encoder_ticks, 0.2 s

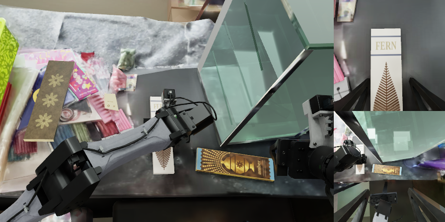R joints -24 55 87 -91 -9 -19, 170 -353 299, 52 -6 -85, -5 -100 4, 84. L joints -60 148 131 -57 -23 -57, 340 -138 15, 47 -1 -88, -1 -100 1, 85. Camera -11 3 830, 44 -17 -88, -6 -99 15
1775,2675,3034,1015,1951,1830,84,1366,3727,3538,1398,1783,1405,85

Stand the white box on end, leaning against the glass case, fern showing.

1775,2675,3034,1015,1951,1830,84,1367,3741,3550,1380,1782,1401,84
